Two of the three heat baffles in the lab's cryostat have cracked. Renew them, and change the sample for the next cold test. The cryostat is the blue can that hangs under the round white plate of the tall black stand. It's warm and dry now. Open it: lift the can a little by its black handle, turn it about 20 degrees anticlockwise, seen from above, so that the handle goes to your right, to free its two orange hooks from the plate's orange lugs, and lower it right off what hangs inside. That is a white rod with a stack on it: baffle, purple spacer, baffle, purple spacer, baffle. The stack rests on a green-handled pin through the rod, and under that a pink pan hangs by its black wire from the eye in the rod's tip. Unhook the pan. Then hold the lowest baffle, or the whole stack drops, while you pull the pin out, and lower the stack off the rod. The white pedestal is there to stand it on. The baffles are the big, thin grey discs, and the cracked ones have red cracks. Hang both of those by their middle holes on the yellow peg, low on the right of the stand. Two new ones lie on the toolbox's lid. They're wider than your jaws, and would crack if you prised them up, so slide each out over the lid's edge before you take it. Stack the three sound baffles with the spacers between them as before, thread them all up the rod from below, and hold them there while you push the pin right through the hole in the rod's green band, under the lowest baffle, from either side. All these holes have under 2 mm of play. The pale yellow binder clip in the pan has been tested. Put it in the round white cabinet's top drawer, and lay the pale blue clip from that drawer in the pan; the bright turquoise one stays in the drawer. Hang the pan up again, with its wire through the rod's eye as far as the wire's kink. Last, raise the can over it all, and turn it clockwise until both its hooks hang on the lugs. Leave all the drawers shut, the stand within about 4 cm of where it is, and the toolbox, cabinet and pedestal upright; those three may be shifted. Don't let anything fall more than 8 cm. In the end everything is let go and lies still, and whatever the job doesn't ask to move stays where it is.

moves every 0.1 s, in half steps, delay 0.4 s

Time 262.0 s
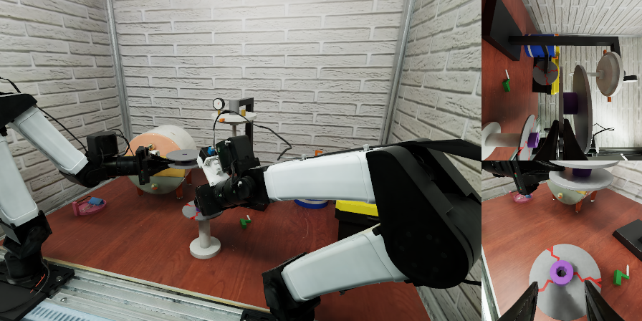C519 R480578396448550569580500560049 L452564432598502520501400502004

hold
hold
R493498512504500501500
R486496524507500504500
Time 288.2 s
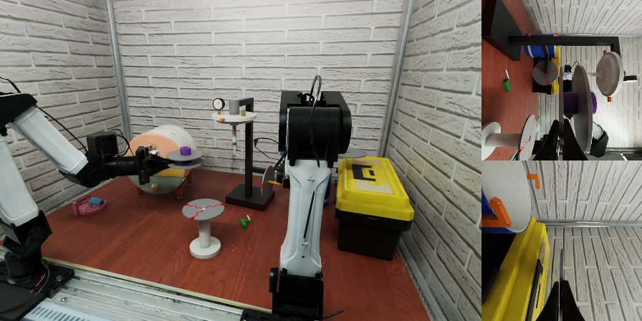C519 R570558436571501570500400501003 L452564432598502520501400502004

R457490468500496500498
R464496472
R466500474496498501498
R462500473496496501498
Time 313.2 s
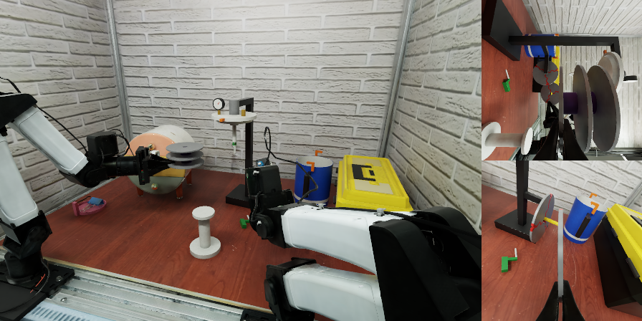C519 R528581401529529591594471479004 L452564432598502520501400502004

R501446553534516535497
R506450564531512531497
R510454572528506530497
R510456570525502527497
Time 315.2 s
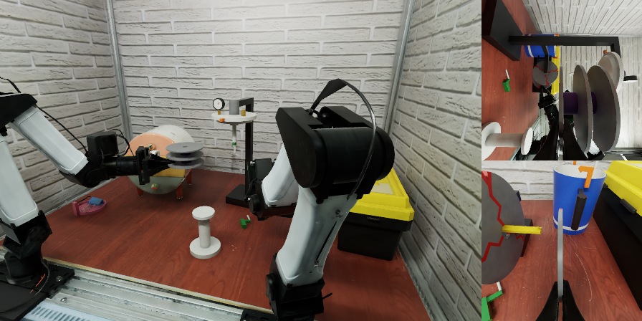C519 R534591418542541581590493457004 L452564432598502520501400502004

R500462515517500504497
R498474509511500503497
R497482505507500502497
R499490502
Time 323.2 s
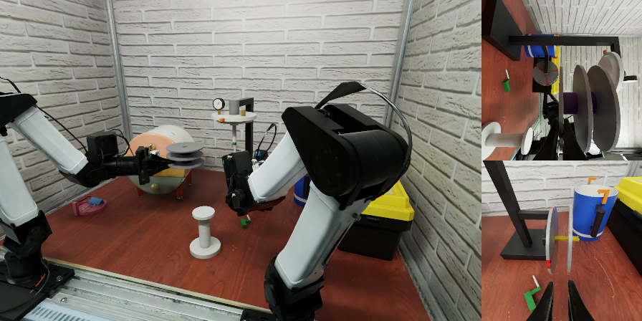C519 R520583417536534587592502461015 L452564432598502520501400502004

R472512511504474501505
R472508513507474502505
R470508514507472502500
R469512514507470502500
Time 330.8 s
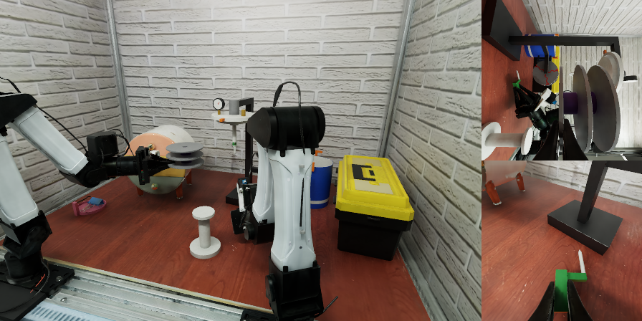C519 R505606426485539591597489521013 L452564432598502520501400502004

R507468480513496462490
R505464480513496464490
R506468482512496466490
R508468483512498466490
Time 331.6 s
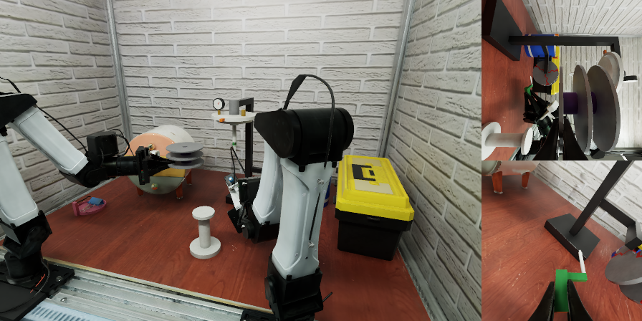C519 R507596422492533594587457522013 L452564432598502520501400502004

R506468484511498464490 L510500506505496497497
R506470484511498464490 L517508508505496497497
R509470485511500464490 L523516509505496497497
R507470486511500464490 L525522508503496497497
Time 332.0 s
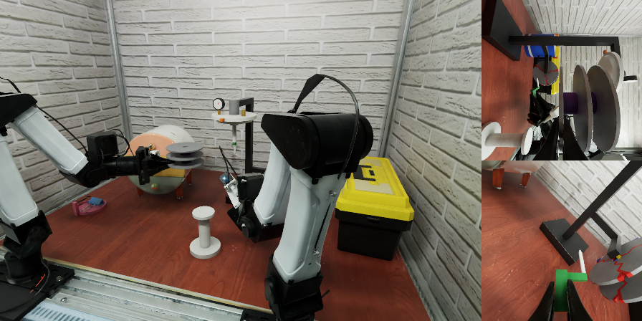C519 R507591420495529596579443521013 L452564432598502520501400502004

R505470486510500465490 L527522510505496497497
R507466486511500464490 L527522510505496497497
R507464486511500464490 L530520511505496497497
R505464488511500464490 L532516512505496497497
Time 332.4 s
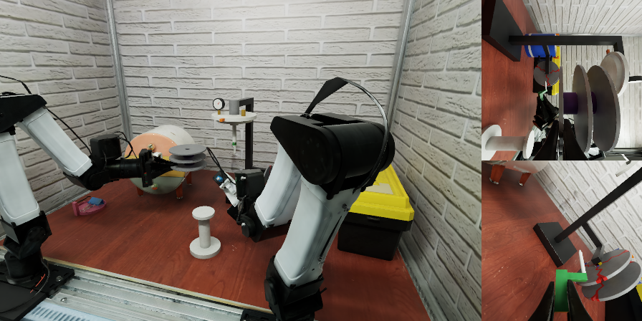C519 R508586418498524597569430519013 L455567432598501520501400502004

R503468489510500466490 L535512516505496497497
R504466491510500465490 L539506517505496497497
R504460491511500464490 L544502518505496497497
R504458491512500466490 L545498515505496497497
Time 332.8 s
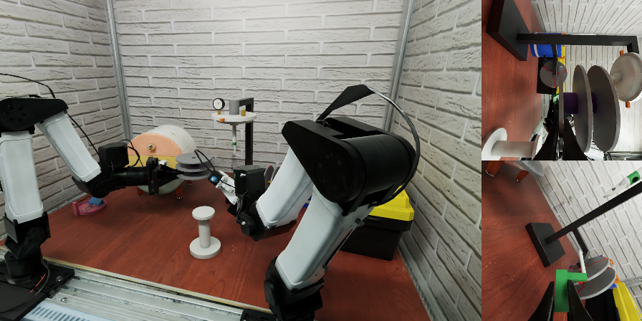C519 R508581417500520598558420516013 L459573432598503520502400503004

R502458493512500468490 L547494515504496499497
R500454494512500466490 L547494515504496499497
R500448494513500464490 L548494517
R499446496514500467490 L548504517
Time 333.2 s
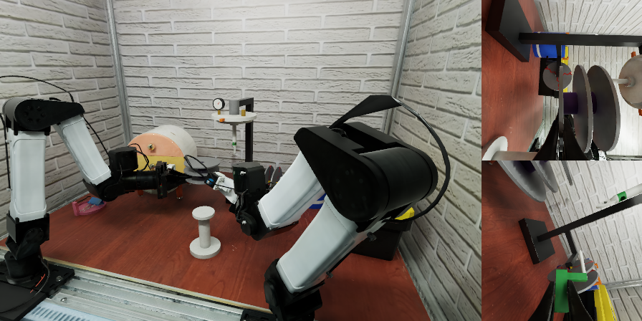C519 R508576415502516599542410513013 L465577433598503520503400504004

R500444498513500470490 L547510515
R500440498514500465490 L547512513
R499432494515500461490 L547510513
R497430495516500467490 L545508513
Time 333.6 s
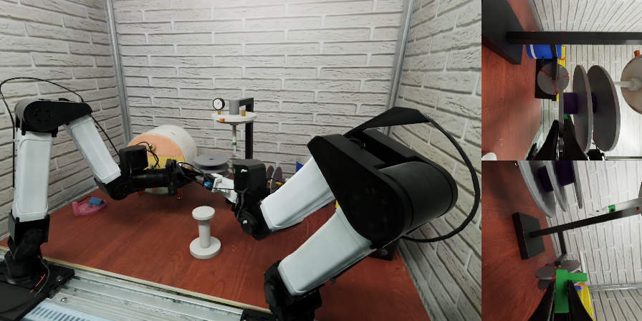C519 R509572413504512599526404510013 L473575434598501519501400502004

R497434495516500475490 L541508514
R497444497514500484490 L534508512
R498456499512500491490 L530508511
R496464501510500498490 L525508508500498502497
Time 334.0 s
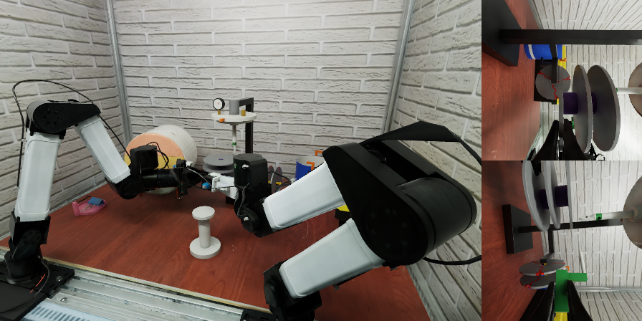C519 R509566412505507600510401507013 L480575435598501519501400502004

R496468501510500499490 L523506509
R496468501509500502490 L522506507
R496468501509500504490 L524504504
R496468501509500504490 L524502504502500500497
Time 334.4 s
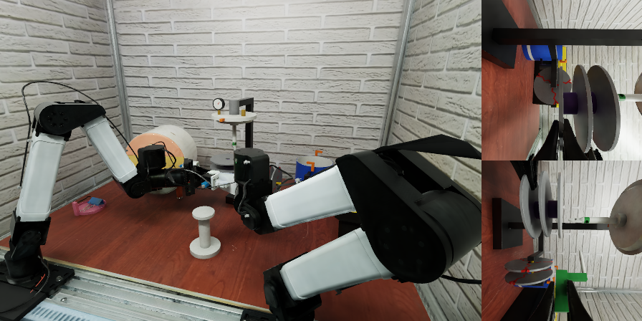C519 R509562411505504600500400504013 L485575436598502520501400502004

R496472501509500504490 L517504504
R498480500507500502490 L512506505
R500486500507500502490 L507504504
R500490500 L507502504
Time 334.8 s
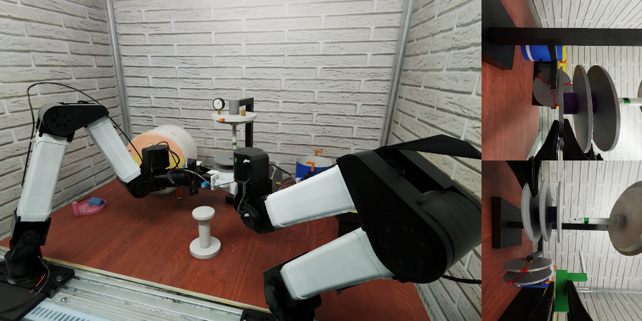C519 R509562411505503600499400503013 L487575437598502520501400502004

R500492500 L507500504
L507500504
L505500503
L504500501
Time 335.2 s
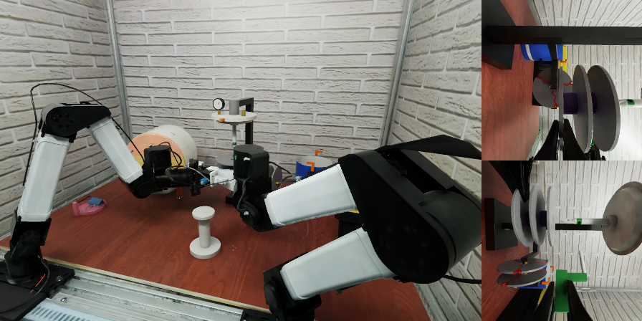C519 R508559412505500600500400500013 L488576436598502519501400502004

R500504500
R500504500
R500504500
R500504500
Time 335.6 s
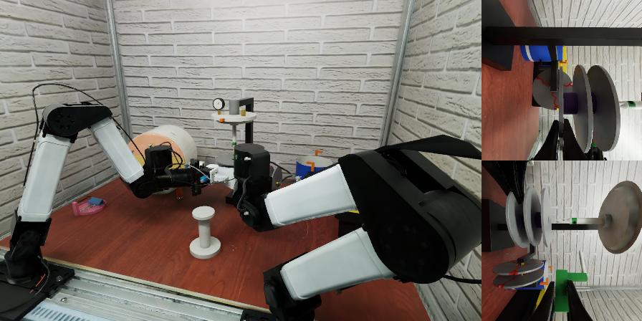C519 R508557412505499600501400498013 L489576437598502520501400502004

R500504500
R500504500
R500504500
R500504500 L500496498499500502497
R500504500 L500494498
R500504500 L499488496
R500504500 L499478494
R500504500 L499468494
R500504500 L499458494
R500504500 L497450495
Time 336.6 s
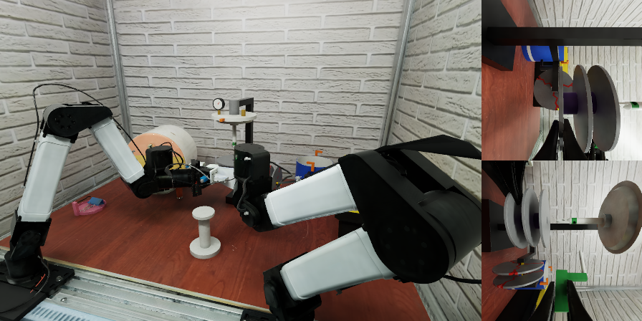C519 R508557412505498600501400498013 L489577437598503520502400502004

R500504500 L497444497505500495497
R500504500 L497442497505500495497
L497442497505500495497
R500504500 L497452495505500495497
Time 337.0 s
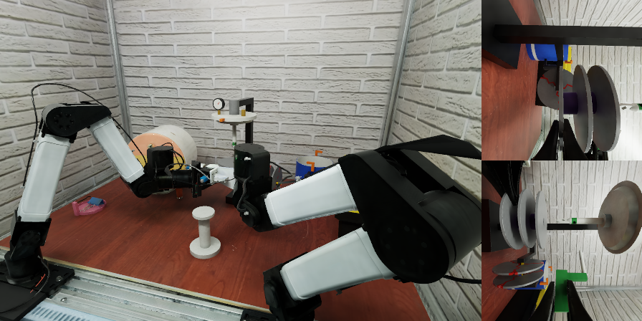C519 R508557412505498600501400498013 L489577436598506520505400504004

R500504500 L497460495505500495497
R500504500 L497468495
L497470495
L497470497
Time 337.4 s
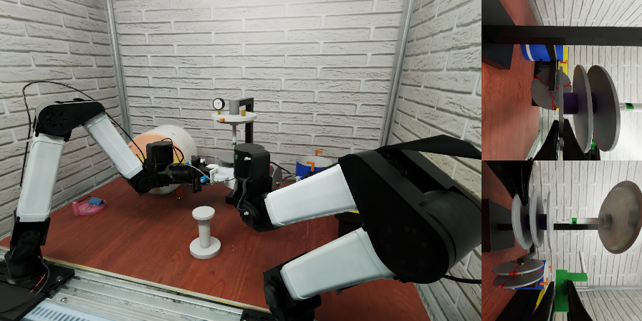C519 R508557412505498600501400498013 L490573437598504520504400503004

L495470495
L495472497
L497478497
L498492499
hold
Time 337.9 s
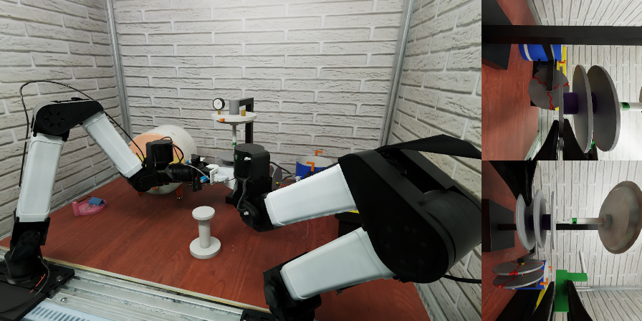C519 R508557412505499600501400499013 L490572436598504520503400503004

L500506500
L500506500
L500506500
L500506500
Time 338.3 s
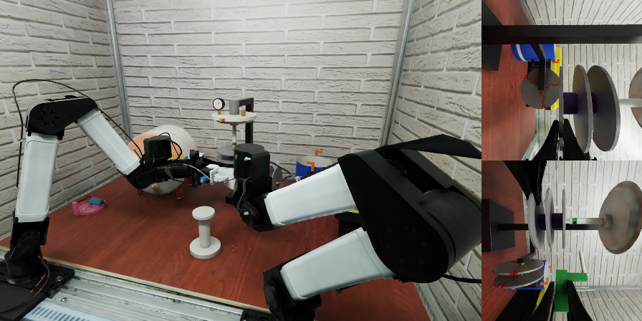C519 R508557412505499600501400499013 L489568436598501520501400501004

L500506500
L500506500
L500506500
L500506500
L500504500
L500506500
L500502500497500503497
L502498500
L502490500
L502478500
L502468500
L502456500
L502448500504500493497
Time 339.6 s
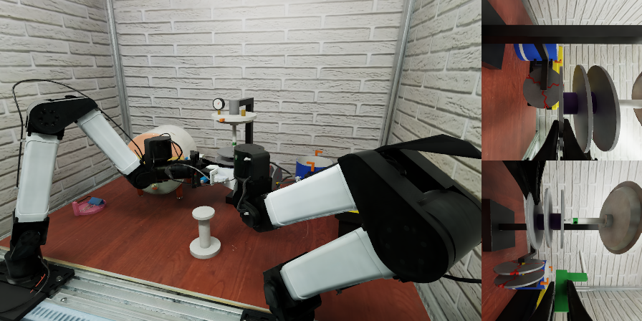C519 R508558412505499600501400499012 L489569436598503520503400502004

L502444500506500492497
L502454500504500493497
L502462500505500495497
L502470500
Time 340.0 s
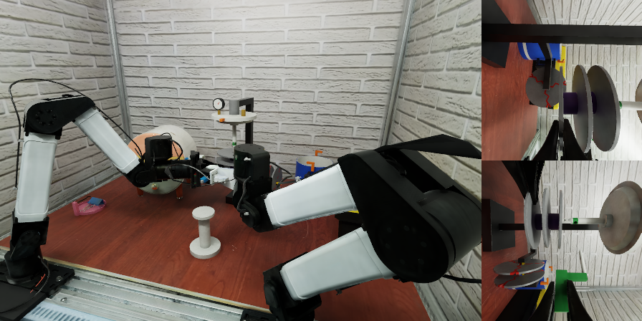C519 R508558412505499600501400499012 L489569436598506520505400504004

L502474500
L502472500503500495497
L502470500505500495497
L502472500505500495497
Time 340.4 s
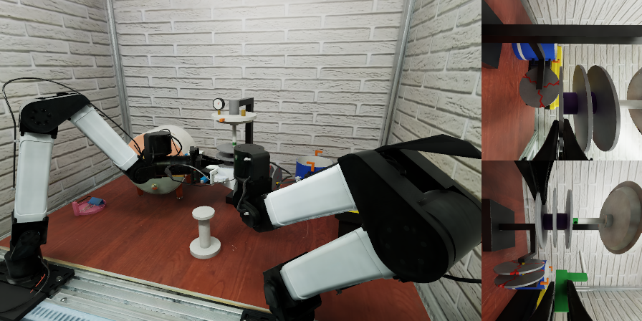C519 R508558412505499600501400499012 L489566436598504520504400503004

L502478500
L500490500
hold
hold
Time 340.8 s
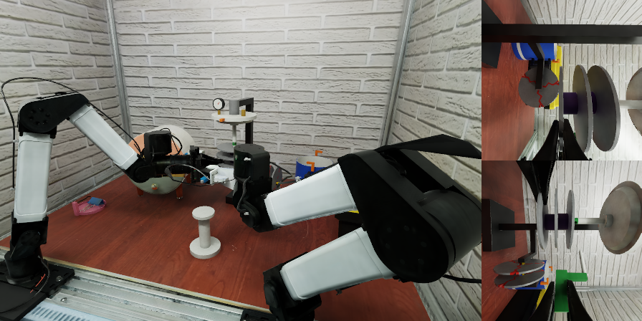C519 R508558412505499600501400499012 L489565436598504520504400503004

hold
L500496500
L500494502498502500497
L500488502
L499482502
L497478503
L497474503
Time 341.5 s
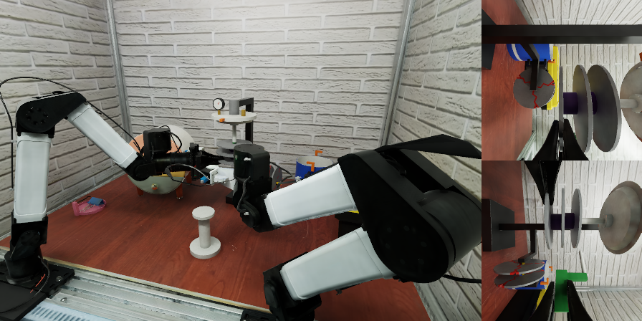C519 R508558412505499600501400499012 L489563436598503520502400502004

L499470502
L499470502500500498497
L499478502
L499484502
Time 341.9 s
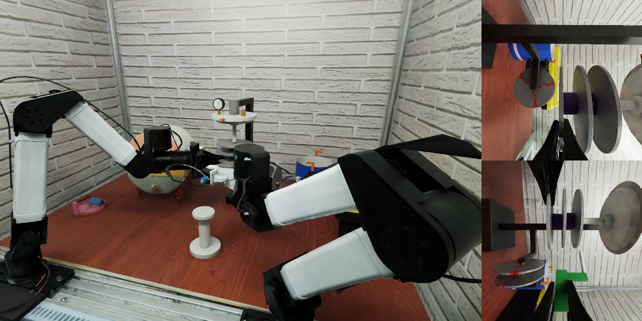C519 R508558412505499600501400499012 L489562436598504520504400503004

L498476500
L498466500
L498452500
L498442500505500495497
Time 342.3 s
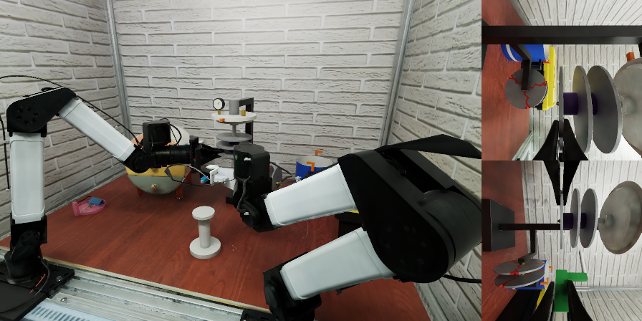C519 R508558412505499600501400499012 L489557436598503521503400502004

L498466500
L500480500
hold
hold
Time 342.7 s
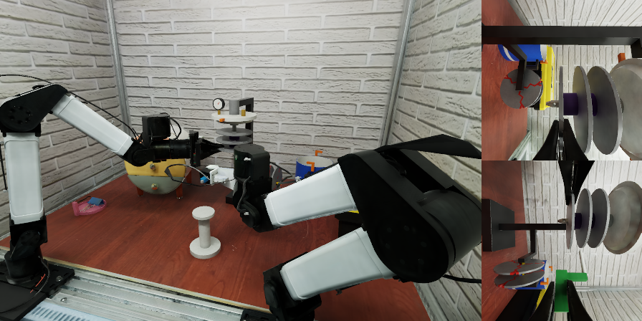C519 R508558412505499600501400499012 L489552436598504521503400502004

hold
R496494507503500497490
R491486513508498492490
R488486519508498492490
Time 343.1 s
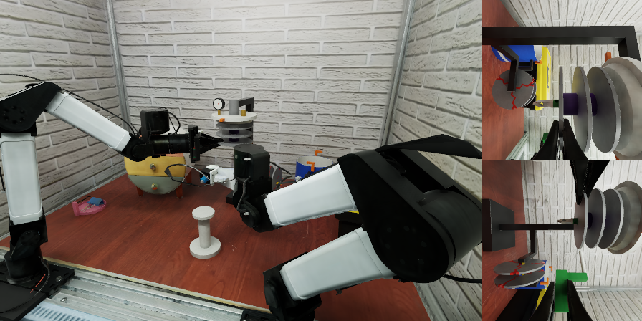C519 R508558412505499600501400499012 L489549436598502521502400501004

R487480522511498495490
R486474526510498499490
R485470529511498501490
R488462524511498503490
R488452524514498505490
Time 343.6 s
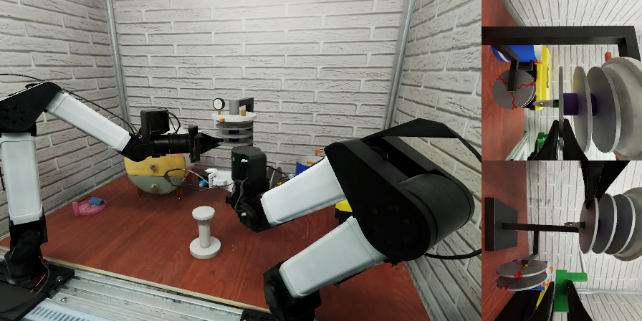C519 R507560414505501600496400501012 L489549436598502521502400501004

R488452524514498505490
R486456526514498505490
R489460521511496503490
R490460519511496503490
